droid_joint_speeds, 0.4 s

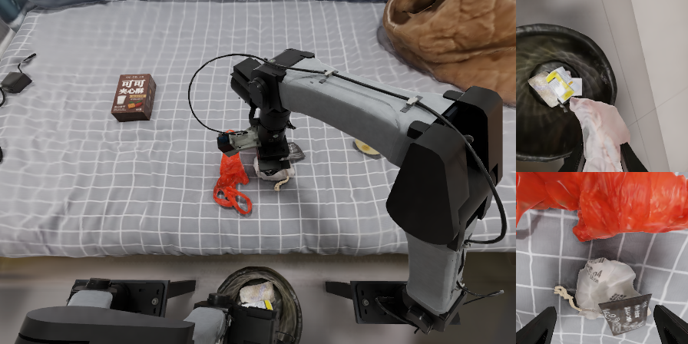R joints 40 126 108 -70 -5 -59, 322 -18 623, -3 8 -100, 99 17 -2, 92. L joints -96 121 35 10 25 7, -103 35 439, -44 -16 -88, -87 32 38, 27. Camera 57 -3 1113, 41 1 -91, 0 -100 -1

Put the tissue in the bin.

[0.00, 0.00, 0.00, 0.00, 0.00, 0.00, 0.00, -0.13, 0.65, 0.24, 0.48, -0.03, -0.14, 0.76]
